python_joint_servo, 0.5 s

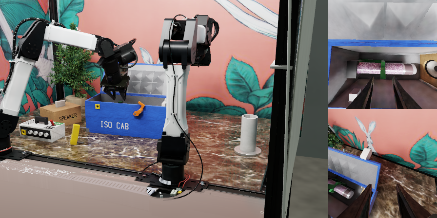R joints 4 94 88 -23 -18 -11, 487 -216 268, 78 37 -51, 43 -90 0, 51. L joints -46 112 97 -54 -22 -44, 376 49 136, 48 5 -87, 9 -100 -1, 40. Camera -973 -642 518, 90 34 -27, 35 -94 0
right.servo_j([0.065, 1.635, 1.532, -0.404, -0.320, -0.198])
right.gripper.move(0.051)
left.servo_j([-0.802, 1.950, 1.695, -0.948, -0.381, -0.762])
left.gripper.move(0.040)

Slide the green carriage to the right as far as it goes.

right.gripper.move(0.052)
left.servo_j([-0.830, 2.048, 1.720, -0.873, -0.389, -0.786])
